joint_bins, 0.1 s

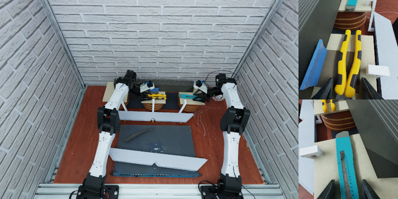R joints -8 151 148 -79 -50 -79, 537 -250 117, 20 75 -64, 96 -27 -2, 44. L joints -13 153 150 -63 46 64, 539 57 119, 12 -77 -62, -99 -9 -8, 48. Camera -118 64 890, 63 -1 -78, 0 -100 1

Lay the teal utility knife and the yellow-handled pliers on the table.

128 128 128 128 128 128 120 128 129 131 125 127 128 131
